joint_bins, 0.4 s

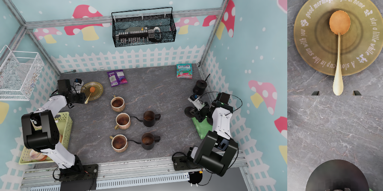R joints -34 71 46 -49 -38 -66, 256 -350 129, 51 39 -77, 61 -79 1, 15. L joints 6 101 66 -21 11 17, 440 321 93, 56 -12 -82, -24 -97 -1, 35. Camera -137 -48 933, 55 -3 -84, -8 -100 -2

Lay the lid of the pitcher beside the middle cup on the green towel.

99 140 121 150 130 132 0 128 128 128 128 128 128 98
